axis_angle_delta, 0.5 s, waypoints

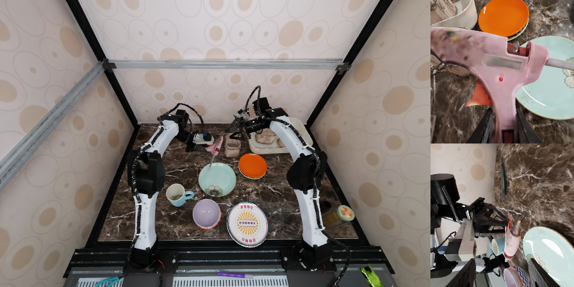R 478 -13 219, 0 89 -45, 12 -45 -89, 59. L 445 103 142, -1 -71 -71, -96 19 -18, 25. Camera -57 66 794, 64 -2 -77, -1 -100 1

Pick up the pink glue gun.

right position: 0.2 3.8 -3.8; rotation: -0.48 0.85 0.20 3.4; gripper: 5.8
left position: 0.1 0.1 0.1; rotation: 0.78 -0.62 -0.07 0.6; gripper: 0.0
